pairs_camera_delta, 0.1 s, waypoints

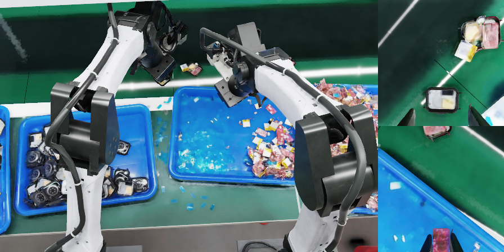R 99 -84 865, -19 11 98, 81 -54 21, 16. L -75 -151 910, 19 18 96, 72 64 -27, 51. Camera 828, -2 -38 -92

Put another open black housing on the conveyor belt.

R: position x=+0 y=+0 z=+0 rotation rx=+0.1 ry=-0.3 rz=+0.1 grip=-14 | L: position x=-9 y=-5 z=-44 rotation rx=+2.9 ry=-5.4 rz=-14.2 grip=-1
